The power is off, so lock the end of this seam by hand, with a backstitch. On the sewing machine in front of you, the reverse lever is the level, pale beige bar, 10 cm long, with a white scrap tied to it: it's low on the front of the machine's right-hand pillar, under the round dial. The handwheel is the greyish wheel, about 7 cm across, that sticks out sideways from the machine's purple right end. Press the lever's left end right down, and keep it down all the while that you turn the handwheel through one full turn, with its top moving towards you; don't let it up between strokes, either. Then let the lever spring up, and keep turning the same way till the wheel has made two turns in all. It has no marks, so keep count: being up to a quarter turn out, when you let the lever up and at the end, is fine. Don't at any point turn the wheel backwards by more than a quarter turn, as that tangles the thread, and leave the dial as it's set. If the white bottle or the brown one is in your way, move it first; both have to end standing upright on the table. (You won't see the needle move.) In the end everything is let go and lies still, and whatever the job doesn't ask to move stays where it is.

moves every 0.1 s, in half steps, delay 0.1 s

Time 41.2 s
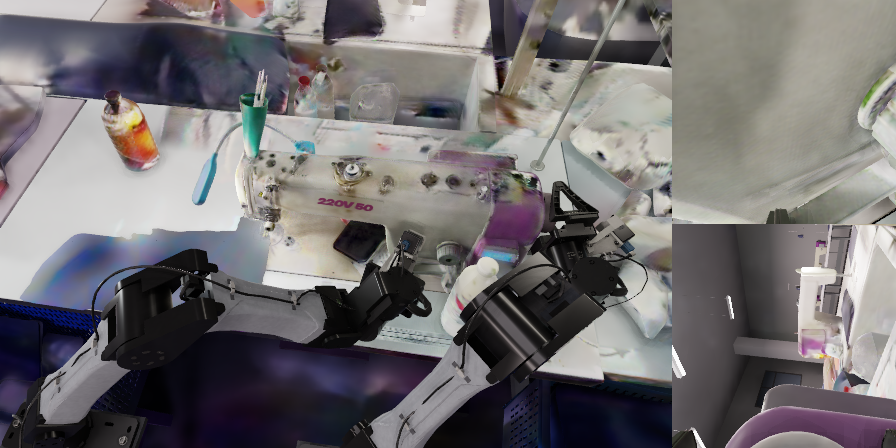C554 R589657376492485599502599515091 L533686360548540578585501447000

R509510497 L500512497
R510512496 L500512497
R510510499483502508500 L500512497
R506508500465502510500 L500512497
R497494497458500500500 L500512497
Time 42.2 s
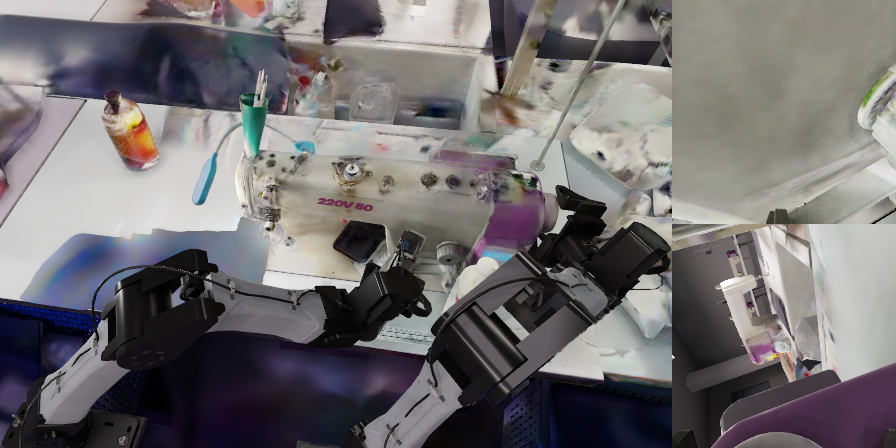C554 R591663375490529595479593470091 L533686360548540578585501447000

R501478507462492473500 L500512497
R504482504461492474500 L500512497
R507492504459492478500 L500512497
R508514503453492484500 L500512497
R511528503452494488500 L500512497
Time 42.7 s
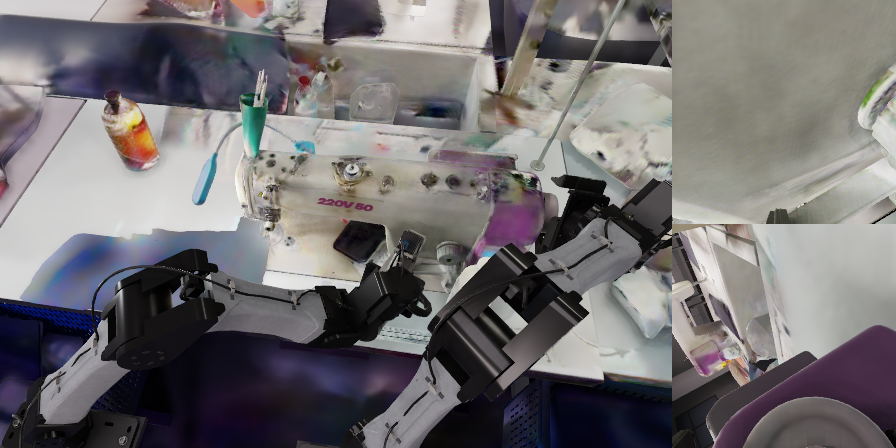C554 R589659373487557581482579442091 L533686360548540578585501447000

R513528502451494490500 L500512497
R513538499449494491500 L500512497
R514548494448494493500 L500512497
R513548496462494493500 L500512497
R513542499479496493500 L500512497
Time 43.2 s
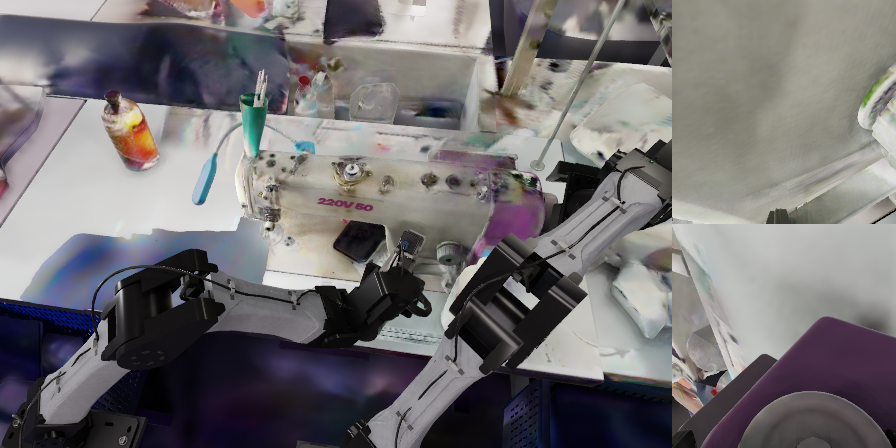C554 R589661373483579558483556419092 L533686360548540578585501447000

R509532497489496494460 L500512497
R503524497492496497460 L500512497
R501520501494496497480 L500512497
R501516507499496499487 L500512497
R501514507499496499487 L500512497
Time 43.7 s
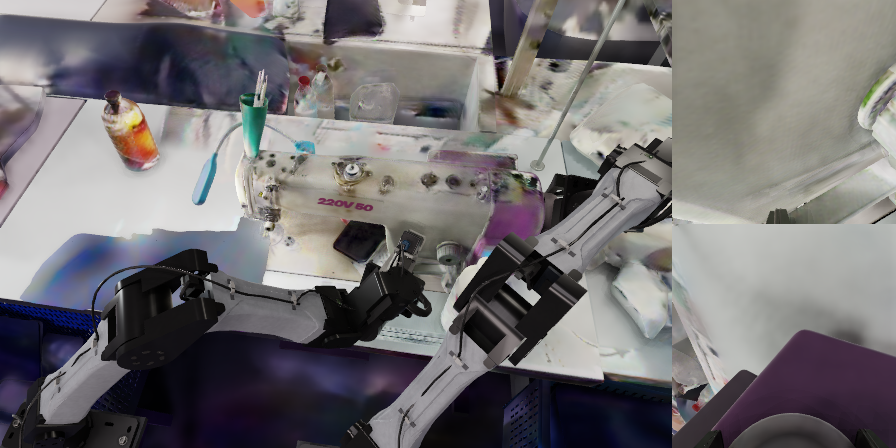C554 R590664371485584553484550415065 L533686360548540578585501447000

R501514507499496499487 L500512497
R500510508507496496490 L500512497
R501504510517496494490 L500512497
R500504511533496493490 L500512497
R500502514542496492490 L500512497
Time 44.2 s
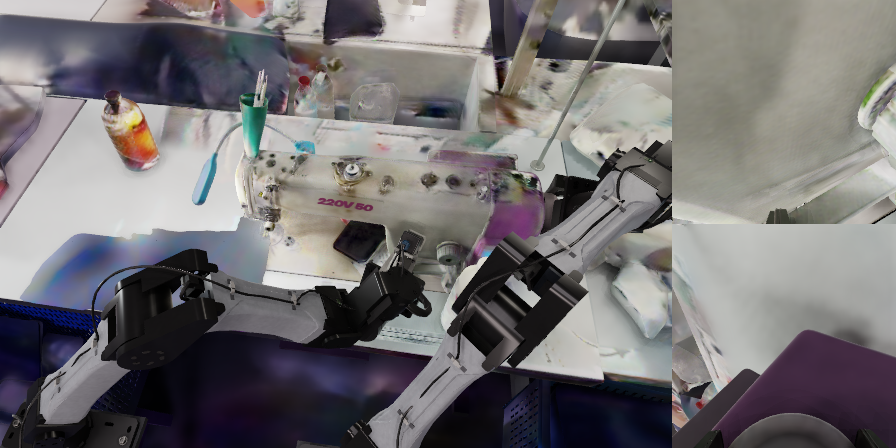C554 R590664372485581557484555418065 L533686360548540578585501447000

R498502516548496492490 L500512497
R500502517551496492490 L500512497
R500502517551496492490 L500512497
R500502517551498492490 L500512497
R500502517550500490490 L500512497
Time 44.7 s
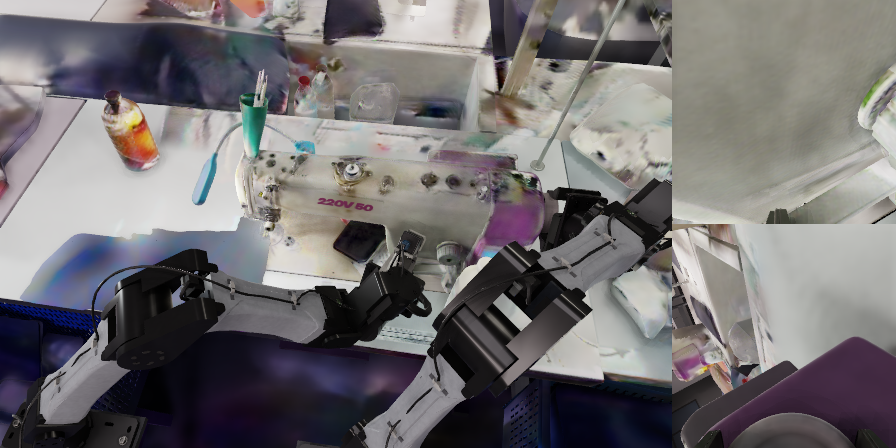C554 R590662373488556582488581443065 L533686360548540578585501447000

R500504517547502490490 L500512497
R501504516541506490490 L500512497
R501504516537510492490 L500512497
R504504516537510492490 L500512497
R504502516538510493490 L501512496
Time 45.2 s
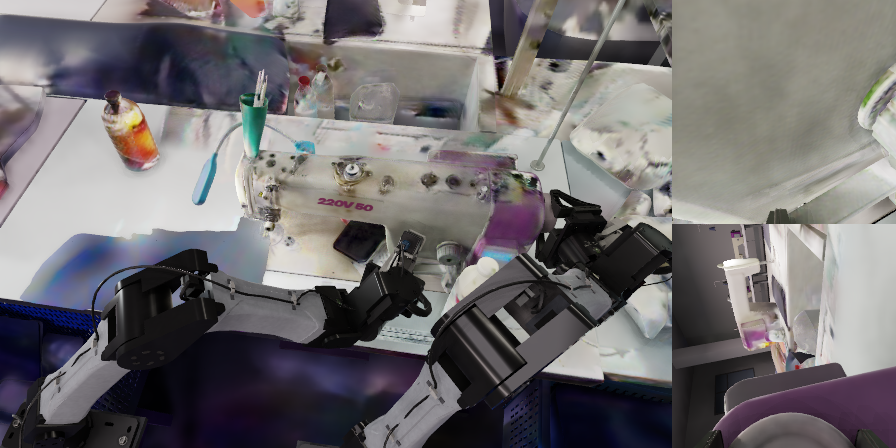C554 R590660374487519597494598480065 L533686360548540578585501447000

R504500516540512495490 L500512497
R504498516541512496490 L500512497
R506496514534514497490 L500512497
R507494516527514499490 L500512497
R507494516516514502528 L500512497
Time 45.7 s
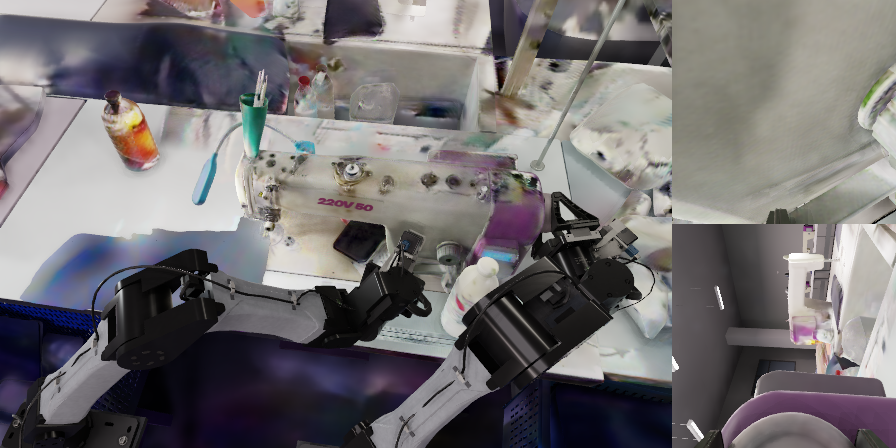C554 R590659374487490599500599510065 L533686360548540578585501447000

R507496516508512503528 L500512497
R506496511503508503518 L500512497
R510500501501508504500 L500512497
R510502499500508503500 L500512497
R510504499500506503500 L500512497
